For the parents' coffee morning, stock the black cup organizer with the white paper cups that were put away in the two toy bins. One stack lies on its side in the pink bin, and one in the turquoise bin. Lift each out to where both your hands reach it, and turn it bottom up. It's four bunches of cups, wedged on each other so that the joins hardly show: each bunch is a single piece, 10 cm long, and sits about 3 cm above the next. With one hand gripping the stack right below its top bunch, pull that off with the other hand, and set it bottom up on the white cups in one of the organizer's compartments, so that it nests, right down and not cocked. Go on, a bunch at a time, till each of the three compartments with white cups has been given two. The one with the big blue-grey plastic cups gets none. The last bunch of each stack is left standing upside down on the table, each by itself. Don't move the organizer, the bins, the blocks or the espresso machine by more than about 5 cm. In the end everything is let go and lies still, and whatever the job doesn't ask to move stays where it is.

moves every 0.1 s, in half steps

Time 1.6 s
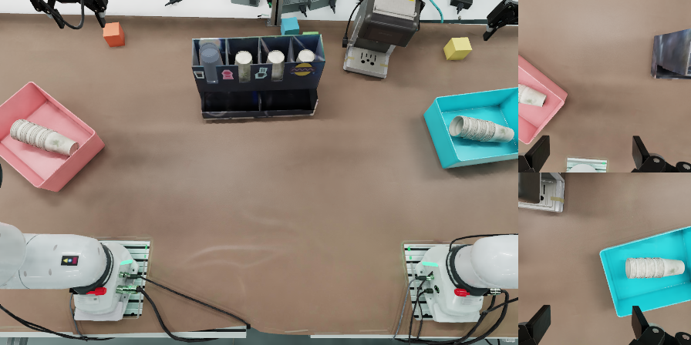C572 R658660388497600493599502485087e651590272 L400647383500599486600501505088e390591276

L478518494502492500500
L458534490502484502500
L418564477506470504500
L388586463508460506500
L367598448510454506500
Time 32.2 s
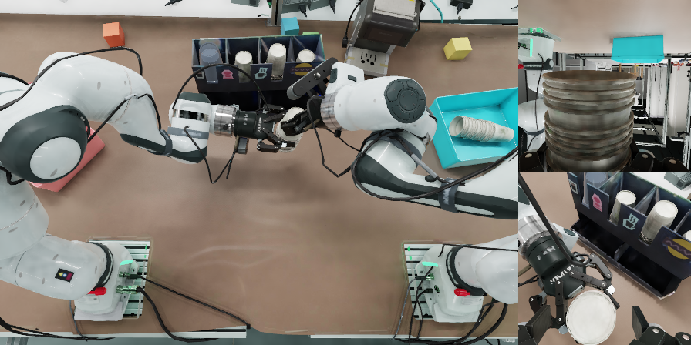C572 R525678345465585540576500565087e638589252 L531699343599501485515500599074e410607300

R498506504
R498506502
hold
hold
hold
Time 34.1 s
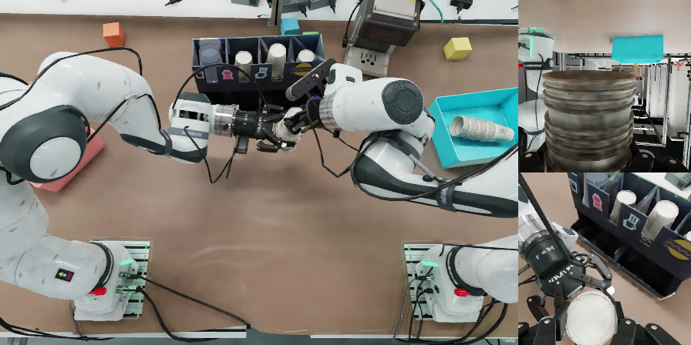C572 R525679346465585540575500566051e638589253 L531699344599501485515500599074e410607300

L500500500500500500514
L502500500500500500514
L500500500500500500514
L500502500500500500511
hold
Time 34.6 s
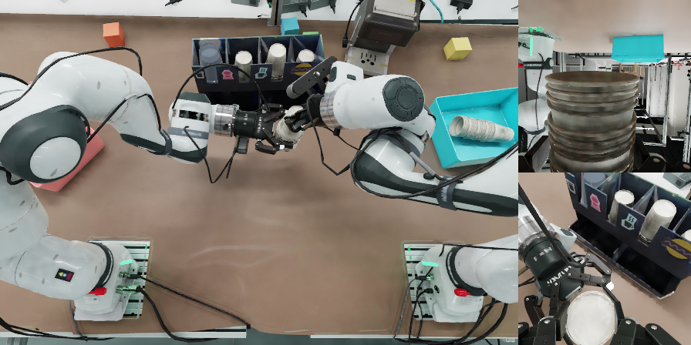C572 R525679346465585540576501565051e638589253 L531699343599500485515500599088e410607300

R498502496
R498502496
hold
hold
hold
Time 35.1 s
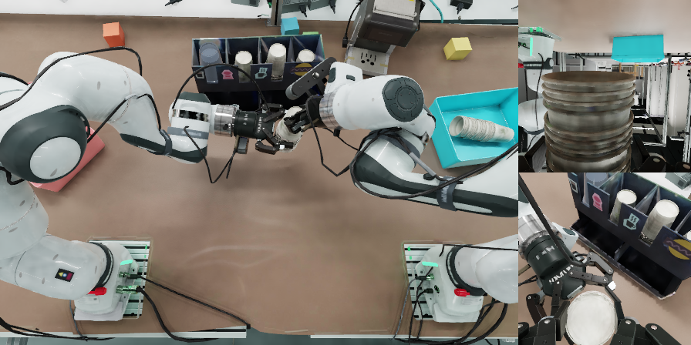C572 R525679346465585540575500566051e638589253 L531699343599500485515500599088e410607300

hold
R498488500498500498490
R494472500494500494490
R490458502492500492490
R486448504492500492490
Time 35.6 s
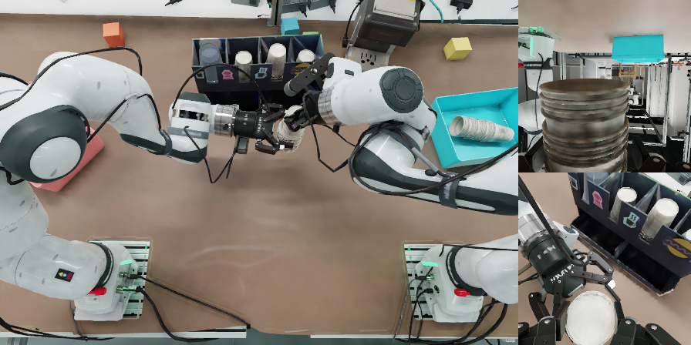C572 R525677345468587537575500566051e638589253 L531699343599500485515500599088e410607300

R488460506494500496490
R490478504
R494494504
R496502502
hold
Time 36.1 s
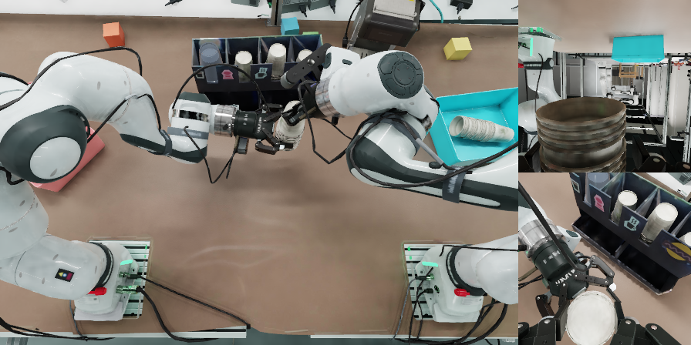C572 R524672346469588535575500566051e638589254 L531699343599500484516500599088e410607300

hold
R498496502
R500496502
hold
hold
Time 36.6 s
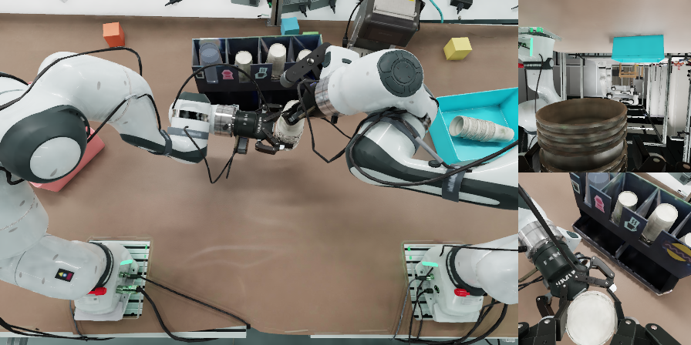C572 R523672346469588535575500566051e638589254 L531699343599500484516500599088e410607300

hold
L502502502500500500460
L502502502500500500460
L502502502500500500460
L502500502500500500460
